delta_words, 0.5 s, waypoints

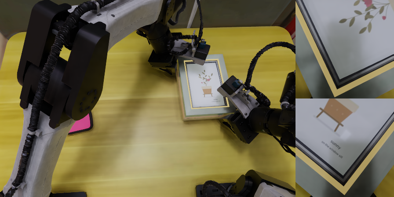R 230 529 160, -32 88 36, 75 0 66, 42. L 94 532 306, 43 88 -19, -37 -3 -93, 42. Camera 546, 2 93 36, 100 -3 0

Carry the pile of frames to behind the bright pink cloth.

R right 1 down 5 near 5 tipnear 1 cw 1 open 1 L left 1 tipaway 1 cw 1
